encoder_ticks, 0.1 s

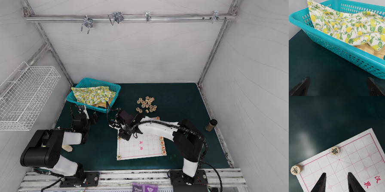R joints 57 103 74 -33 -4 -11, 226 73 100, 18 43 -89, 93 -37 1, 35. L joints -1 89 21 43 -13 -7, 376 330 79, 88 21 -42, 24 -97 1, 93. Camera -127 -52 872, 64 -1 -77, -2 -100 0
2693,3217,2886,1669,1998,1927,35,2033,3056,2282,2533,1897,1973,93

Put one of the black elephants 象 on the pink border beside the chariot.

2637,3247,2926,1654,2005,1946,34,2033,3056,2282,2533,1897,1973,93
